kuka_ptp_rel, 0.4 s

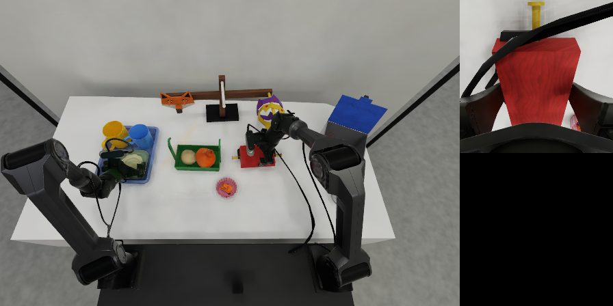R joints 11 134 -91 16 51 -89, 409 -123 52, -1 21 -98, -100 -9 -1, 85. L joints 25 128 -37 31 -45 1, 365 398 23, 71 -4 -70, 7 100 1, 99. Camera -4 5 859, 46 -1 -89, 2 -100 2

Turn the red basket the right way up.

R: PTP_REL {A1 -0.02, A2 0.02, A3 0.06, A4 -0.01, A5 -0.04, A6 -0.03}
R: GRIP(45.2)
L: GRIP(99.4)
